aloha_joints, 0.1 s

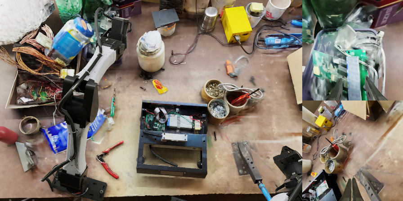R joints -51 70 63 -47 -37 0, 270 -402 234, 77 1 -64, -39 -79 -48, 0. L joints -1 135 111 -27 -26 -13, 601 297 94, 59 43 -69, 44 -88 -18, 33. Camera 19 -42 1019, 35 10 -93, 27 -96 0
[-0.010, 2.358, 1.945, -0.463, -0.447, -0.232, 0.36, -0.895, 1.224, 1.106, -0.819, -0.642, -0.008, 0.00]

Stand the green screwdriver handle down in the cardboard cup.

[0.004, 2.381, 2.013, -0.503, -0.450, -0.221, 0.36, -0.895, 1.224, 1.106, -0.819, -0.642, -0.008, 0.00]
